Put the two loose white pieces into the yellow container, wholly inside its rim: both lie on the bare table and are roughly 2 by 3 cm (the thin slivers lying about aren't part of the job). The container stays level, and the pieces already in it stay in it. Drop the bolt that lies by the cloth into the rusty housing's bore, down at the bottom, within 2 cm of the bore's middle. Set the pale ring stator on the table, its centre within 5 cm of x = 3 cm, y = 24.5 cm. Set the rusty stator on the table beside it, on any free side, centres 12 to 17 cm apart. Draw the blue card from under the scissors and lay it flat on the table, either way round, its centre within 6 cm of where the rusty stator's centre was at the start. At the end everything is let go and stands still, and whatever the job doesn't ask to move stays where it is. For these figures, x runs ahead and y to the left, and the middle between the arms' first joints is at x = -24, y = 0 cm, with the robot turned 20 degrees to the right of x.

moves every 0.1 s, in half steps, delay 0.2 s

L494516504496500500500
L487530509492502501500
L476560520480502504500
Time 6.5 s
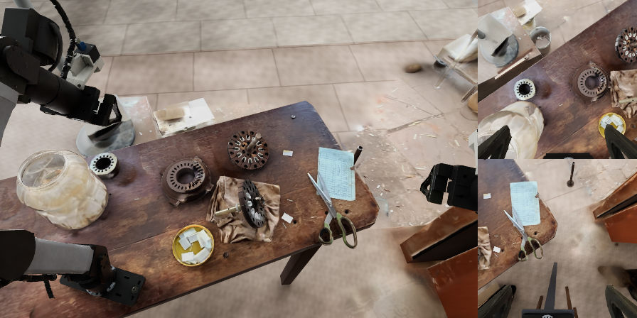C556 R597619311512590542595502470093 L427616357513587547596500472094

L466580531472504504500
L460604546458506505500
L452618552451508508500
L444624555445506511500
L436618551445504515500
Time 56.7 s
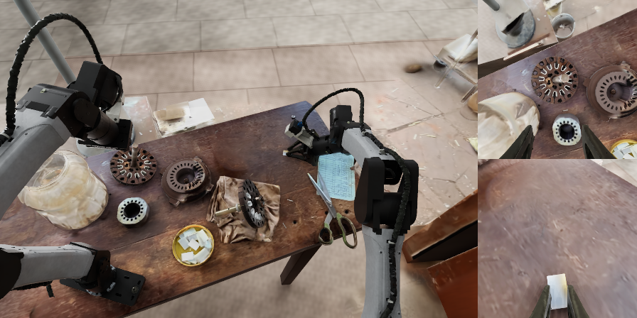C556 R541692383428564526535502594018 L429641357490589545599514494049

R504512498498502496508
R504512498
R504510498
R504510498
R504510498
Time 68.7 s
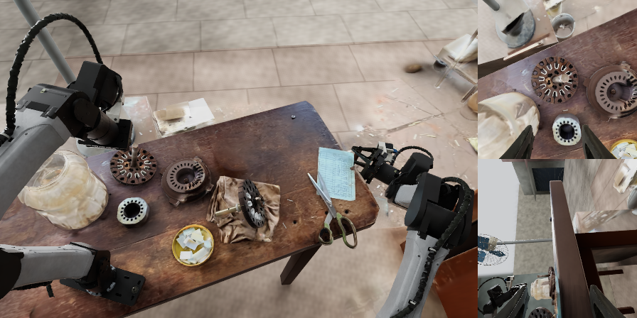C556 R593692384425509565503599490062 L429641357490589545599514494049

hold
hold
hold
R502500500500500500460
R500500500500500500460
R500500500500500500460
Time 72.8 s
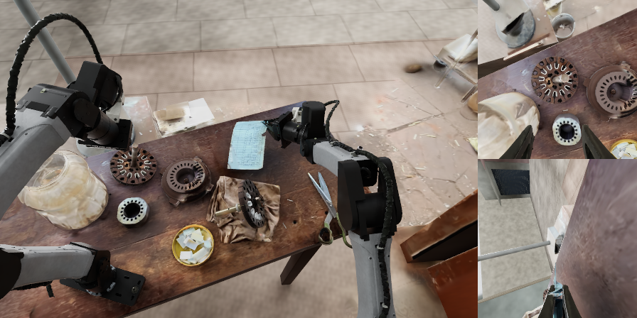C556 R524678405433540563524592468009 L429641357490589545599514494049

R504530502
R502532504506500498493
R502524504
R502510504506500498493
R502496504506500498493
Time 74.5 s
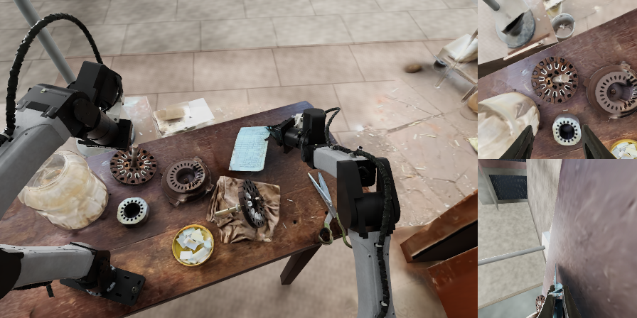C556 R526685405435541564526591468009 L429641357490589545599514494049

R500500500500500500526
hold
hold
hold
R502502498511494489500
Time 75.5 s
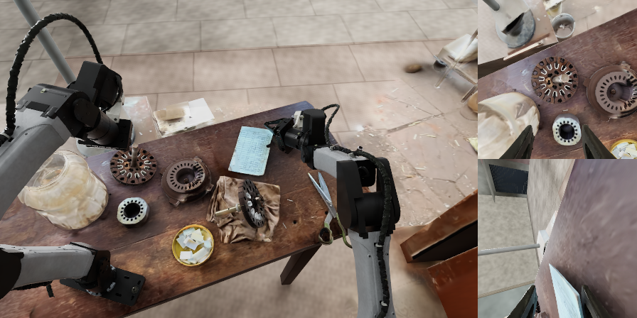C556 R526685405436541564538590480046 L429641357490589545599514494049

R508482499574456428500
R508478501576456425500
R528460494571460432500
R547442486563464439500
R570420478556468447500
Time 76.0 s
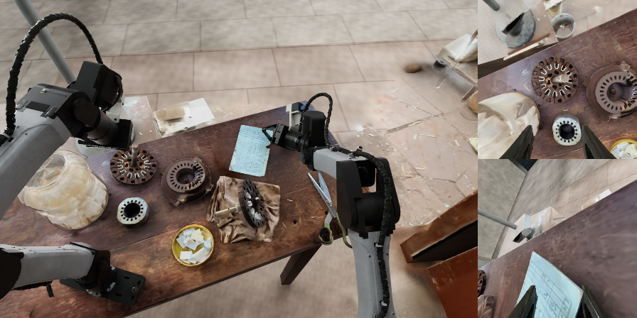C556 R525687403436542564571565527046 L429641357490589545599514494049

R586396477554470451500
R573390480545476464500
R547394484536478475500
R517418487523484486500
R497444486513486493500
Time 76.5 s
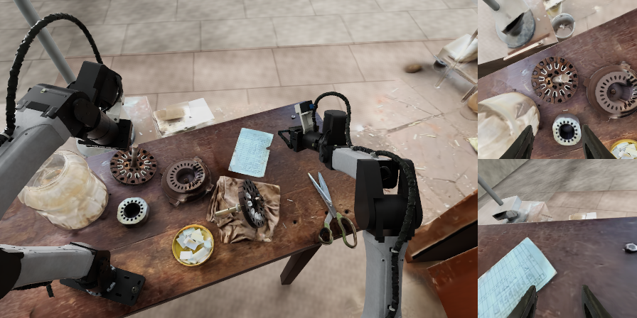C556 R539681399439543567579531553046 L429641357490589545599514494049

R491458487506490498500
R493458489504492500500
R493454491504494502500
R493454491504496502500
R496454494
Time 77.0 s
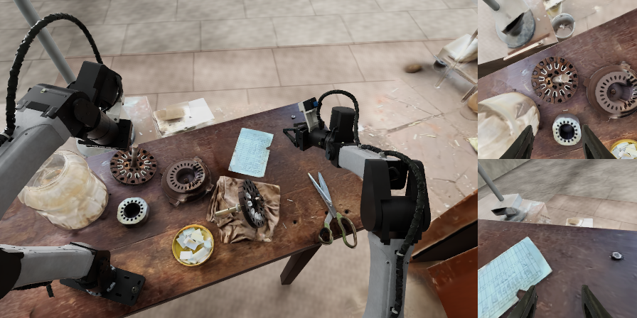C556 R541678398438542566578523558046 L429641357490589545599514494049

R498462498
R498480500
hold
R500508500
R500508500
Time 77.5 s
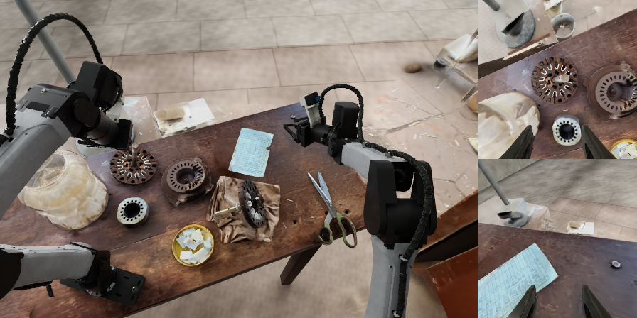C556 R540672398437540566577522560046 L429641357490589545599514494049

R500506502
R500506502
R500506502
R500506502
R500506502
R500504502
R500504502
R500504502
R500504502
R500504502
R500504502
R500504502
R500504502
R500504502
R500504502
hold
R500504502
hold
hold
R500504500
R500504500
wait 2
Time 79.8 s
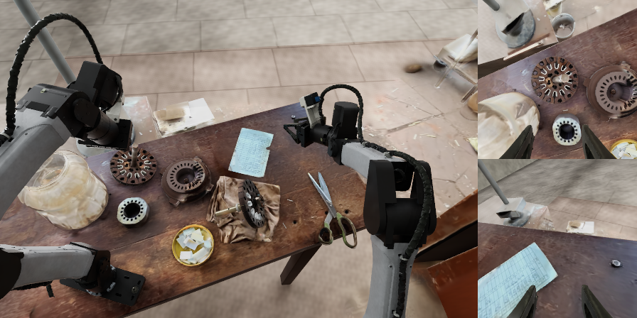C556 R540672398437541566577522560046 L429641357490589545599514494049

done
